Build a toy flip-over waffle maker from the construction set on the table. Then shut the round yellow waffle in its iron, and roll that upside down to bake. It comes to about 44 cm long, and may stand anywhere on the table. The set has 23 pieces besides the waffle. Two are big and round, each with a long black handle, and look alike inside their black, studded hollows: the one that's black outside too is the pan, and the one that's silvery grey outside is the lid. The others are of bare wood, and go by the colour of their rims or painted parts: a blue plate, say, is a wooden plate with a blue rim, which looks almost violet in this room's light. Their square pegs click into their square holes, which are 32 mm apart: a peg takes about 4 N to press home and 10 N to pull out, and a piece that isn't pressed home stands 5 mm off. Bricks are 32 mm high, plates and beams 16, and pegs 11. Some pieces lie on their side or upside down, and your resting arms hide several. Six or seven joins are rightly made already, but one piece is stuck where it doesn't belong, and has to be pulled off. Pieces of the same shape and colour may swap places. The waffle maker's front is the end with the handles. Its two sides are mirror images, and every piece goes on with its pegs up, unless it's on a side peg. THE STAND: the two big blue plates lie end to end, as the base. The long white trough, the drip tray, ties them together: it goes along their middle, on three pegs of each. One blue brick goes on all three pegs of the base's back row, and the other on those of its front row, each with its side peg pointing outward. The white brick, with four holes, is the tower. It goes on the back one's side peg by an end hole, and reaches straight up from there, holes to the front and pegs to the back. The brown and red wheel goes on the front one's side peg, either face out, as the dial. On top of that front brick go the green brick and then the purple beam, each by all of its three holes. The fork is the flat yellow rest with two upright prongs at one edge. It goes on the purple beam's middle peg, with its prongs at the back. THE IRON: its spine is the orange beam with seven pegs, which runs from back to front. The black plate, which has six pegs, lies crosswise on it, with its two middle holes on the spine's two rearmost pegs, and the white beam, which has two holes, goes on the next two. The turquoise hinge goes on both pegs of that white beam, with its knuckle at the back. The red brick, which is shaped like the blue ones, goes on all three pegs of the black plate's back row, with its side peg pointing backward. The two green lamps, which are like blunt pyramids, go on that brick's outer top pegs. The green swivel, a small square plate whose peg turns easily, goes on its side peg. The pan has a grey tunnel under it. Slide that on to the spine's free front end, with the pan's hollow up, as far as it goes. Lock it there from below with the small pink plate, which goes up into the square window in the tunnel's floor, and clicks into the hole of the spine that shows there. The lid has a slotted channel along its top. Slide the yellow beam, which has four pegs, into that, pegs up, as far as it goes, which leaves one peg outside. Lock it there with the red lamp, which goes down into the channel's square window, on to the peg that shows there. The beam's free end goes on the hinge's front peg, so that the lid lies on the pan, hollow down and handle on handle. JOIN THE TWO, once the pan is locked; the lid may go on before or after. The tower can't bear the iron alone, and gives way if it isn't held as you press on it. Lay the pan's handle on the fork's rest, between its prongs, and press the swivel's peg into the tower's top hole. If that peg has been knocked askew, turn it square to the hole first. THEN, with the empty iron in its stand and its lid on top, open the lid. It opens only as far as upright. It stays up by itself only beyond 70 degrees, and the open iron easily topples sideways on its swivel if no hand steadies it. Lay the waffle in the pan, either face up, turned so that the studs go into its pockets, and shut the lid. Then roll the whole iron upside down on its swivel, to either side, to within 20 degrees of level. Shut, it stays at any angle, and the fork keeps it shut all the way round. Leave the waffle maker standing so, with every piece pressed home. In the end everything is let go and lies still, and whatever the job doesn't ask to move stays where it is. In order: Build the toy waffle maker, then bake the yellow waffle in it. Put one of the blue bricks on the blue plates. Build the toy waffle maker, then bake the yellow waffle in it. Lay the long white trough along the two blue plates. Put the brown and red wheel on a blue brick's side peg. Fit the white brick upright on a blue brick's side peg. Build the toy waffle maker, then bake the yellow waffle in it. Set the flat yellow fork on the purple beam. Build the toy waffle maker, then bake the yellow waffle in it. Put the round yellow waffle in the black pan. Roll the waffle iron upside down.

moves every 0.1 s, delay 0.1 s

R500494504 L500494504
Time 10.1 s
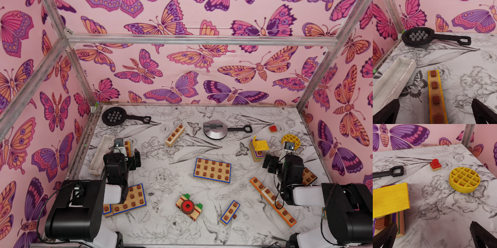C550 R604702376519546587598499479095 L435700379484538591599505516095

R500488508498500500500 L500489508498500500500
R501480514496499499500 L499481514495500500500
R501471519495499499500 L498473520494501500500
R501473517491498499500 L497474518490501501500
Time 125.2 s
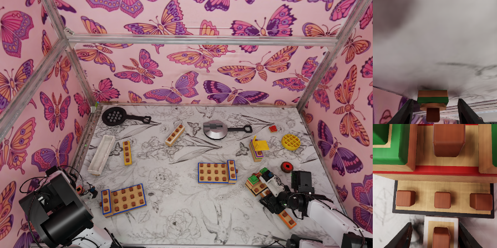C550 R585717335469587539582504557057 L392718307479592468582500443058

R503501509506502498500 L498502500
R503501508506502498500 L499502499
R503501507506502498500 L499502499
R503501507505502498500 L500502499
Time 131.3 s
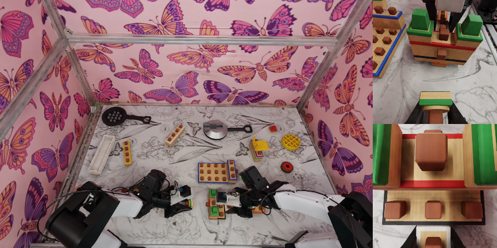C550 R544717324449586502501498600032 L509713324586551504507496400031

R496503497497499503490 L524483501506505487490
R496503497497499503490 L518481502506504489490
R496503497497499503490 L514482502505503491490
R496503497497499503490 L512481500504504492490
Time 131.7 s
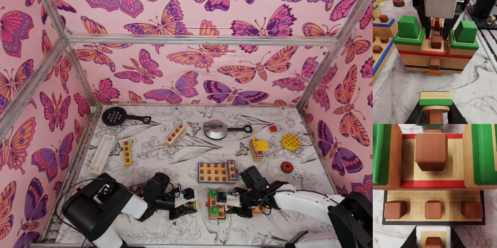C550 R544717324449586502501498600032 L514713324589546502504497400031

R496503497497499503490 L510483499503504493490
R496503497497499503490 L509485498503504494490
R496503497497499503490 L509485498502504494490
R496503497497499503490 L509485498502504494490
R496503497497499503490 L509485498502504494490
R496503497497499503490 L509486498502504494490
R496503497497499503490 L509486498502504495490
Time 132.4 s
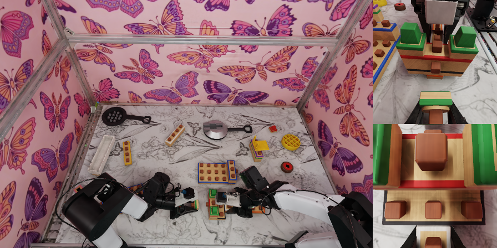C550 R544717324449586502501498600032 L514712324590544503504498400031

R496503497497499503490 L508487499502503495490
R496503497497499503490 L507488499502503496490
R496503497497499503490 L507488500502502496490
R496503497497499503490 L507488500503502496490
R496503497497499503490 L507488500503502496490
R496503497497499503490 L507488500503502496490
R496503497497499503490 L506489500503502496490
R496503497497499503490 L506489500502502496490
R496503497497499503490 L506489500502502496490
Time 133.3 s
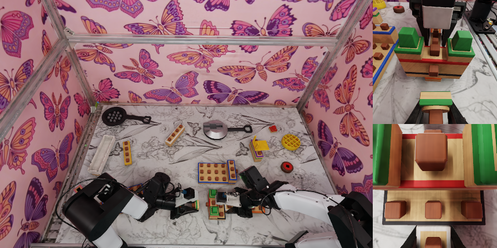C550 R544717324449586502501498600032 L515712323590543502503498400031

R496503497497499503490 L506489500502502496490
R496503497497499503490 L506489500502502496490
R496503497497499503490 L506489500502502496490
R496503497497499503490 L506490500502502497490
R496503497497499503490 L506490500503502497490
R496503497497499503490 L506490500503502497490
R498503499498500501490 L506490500502502497490
R500502500500500500490 L505490500502502497490
L505490500503502497490
L506490500503502496490
L505490500502502497490
L505490500503502497490
L505490500502502497490
L505490500502502497490
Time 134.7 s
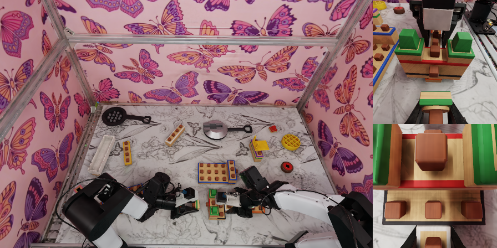C550 R544717324449586502501498600032 L515711323591542502503498400031

L505490500502502497490
L505490500502502497490
L505490500502502497490
L505490500502502497490
L505491501502502497490
L504493501502501498490
L503495502
L502496502
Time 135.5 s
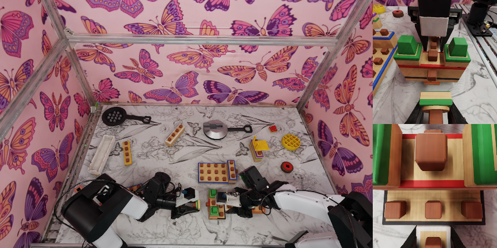C550 R544717324449586502501498600032 L516710323591541501501499400031

L502497503
L502497503
L502497503
L502497503
L502497503
L502497503
L501497502
L501498502
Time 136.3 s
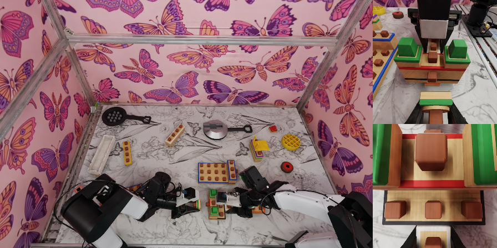C550 R544717324449586502501498600032 L516709323591541501501500400031

hold
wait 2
L505501503501501499490
L514505504504502498490
L518508505504502498490
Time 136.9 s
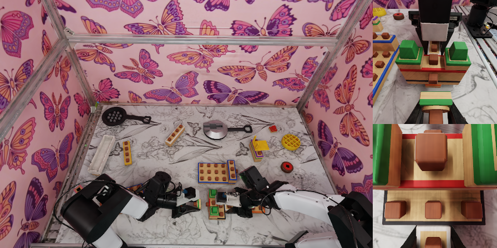C550 R544717324449586502501498600032 L517709324592540501500501400031

L513508503503501499490
L505503505503499500490
L501501506502498500490
L500503505
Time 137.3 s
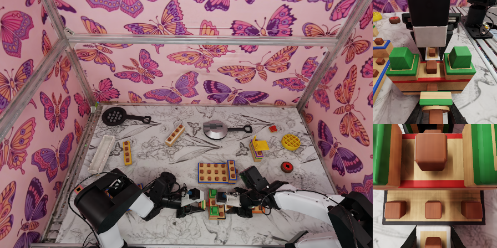C550 R544717324449586502501498600032 L521710323592538498497503400031

L499504504
L499504503
L499505503
L498505503
L499505503
L499505503
L499505503
L498505503
L498505503
L498505503
L498505503
L498505503
L499505502
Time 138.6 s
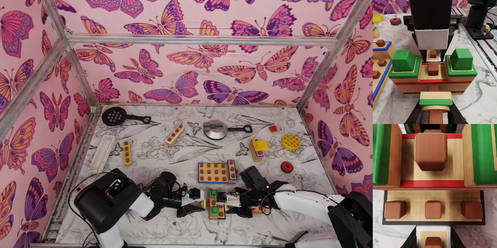C550 R544717324449586502501498600032 L522710324593538499497504400031

L499505501
L499504501
L499503501
L499502501
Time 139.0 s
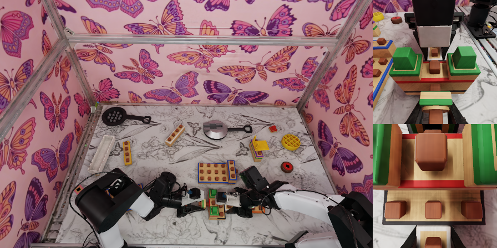C550 R544717324449586502501498600032 L522710324592539500498504400031

L499502500
L499502500
L499502500
L499502500
L499502500
L499502500
L499502500
L499502500
L499502500
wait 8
L501500500500499500490
L502500501
L503500500
L504500501
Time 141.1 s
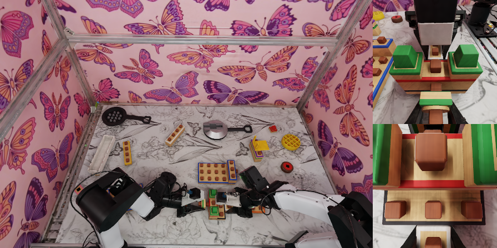C550 R544717324449586502501498600032 L522711325592539500499504400031

L505500501
L506499500
L505498501
L504497501
